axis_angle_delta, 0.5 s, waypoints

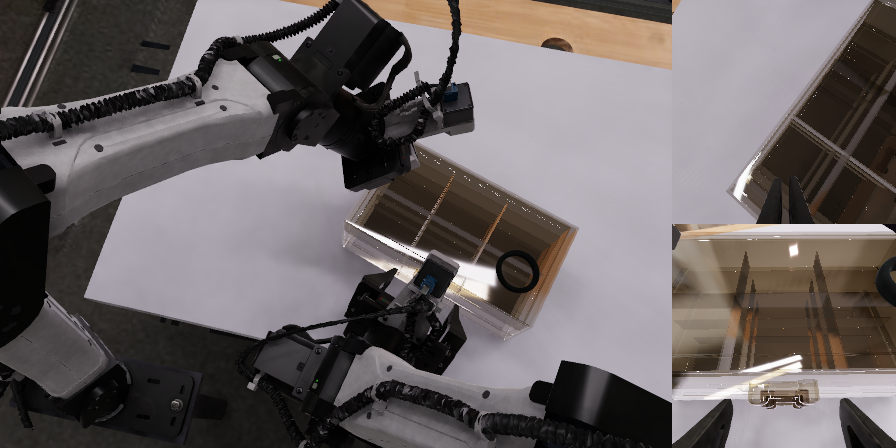R 175 -107 59, 78 -30 -55, -36 -93 0, 77. L 313 -63 119, 19 -59 -79, -95 -30 -1, 6. Camera 14 -40 709, 33 7 -94, 20 -98 0

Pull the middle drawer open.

right position: 0.5 -0.2 -0.1; rotation: 0.33 0.82 0.47 1.4; gripper: 5.2
left position: -0.5 1.0 -0.7; rotation: 0.71 0.60 0.37 3.1; gripper: 0.6
